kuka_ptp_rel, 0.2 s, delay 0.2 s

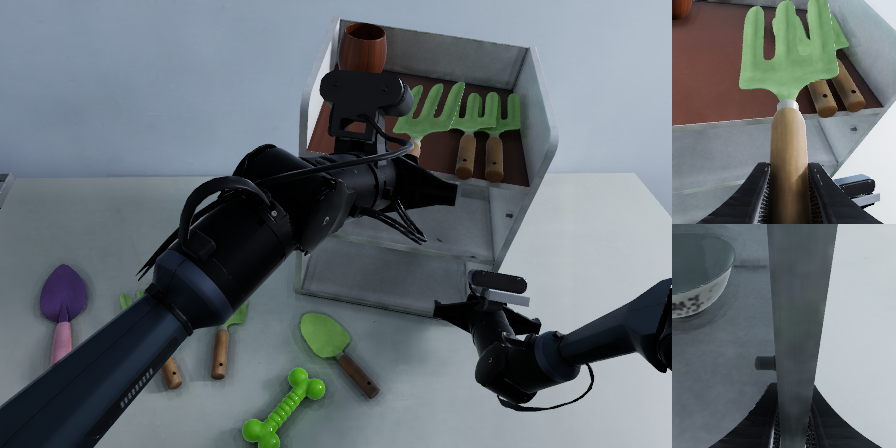R joints 47 114 -39 73 -56 -22, 364 -161 68, 87 -23 -43, -25 -97 1, 11. L joints -43 73 -77 3 38 -19, 296 49 393, 70 -55 -46, -51 -83 22, 21. Camera -111 182 728, 70 -12 -71, -9 -99 8

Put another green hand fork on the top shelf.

R: GRIP(0.0)
L: PTP_REL {A1 -2.32, A2 9.15, A3 -11.24, A4 6.75, A5 5.73, A6 -3.68}
L: GRIP(0.0)
